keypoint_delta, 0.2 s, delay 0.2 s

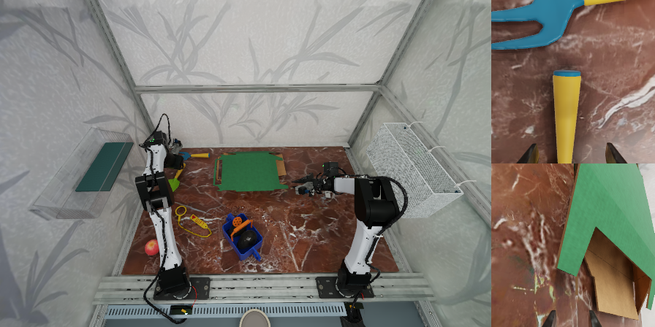R 236 826 565, -82 46 33, -15 -74 65, 24. L -362 819 678, 10 94 34, 98 -3 -20, 50. Camera 882, 0 76 65, 100 1 0

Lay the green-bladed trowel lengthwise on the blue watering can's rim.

R500500500499496503501503497 L498492506500497510491494510
